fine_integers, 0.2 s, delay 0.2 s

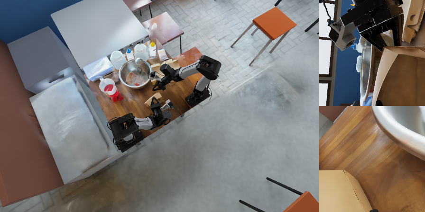R 206 -34 77, 6 86 -51, 73 -39 -57, 0. L 123 13 133, 93 -34 -14, -18 -8 -98, 17. Camera -205 188 1128, 25 -17 -95, -55 -84 0
20633,-3422,7673,-19934,-8203,-5477,0,12285,1348,13260,-12342,15335,-14673,1699

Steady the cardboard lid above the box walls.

20623,-3422,7681,-19934,-8203,-5457,0,12280,1333,13305,-12344,15334,-14676,3198
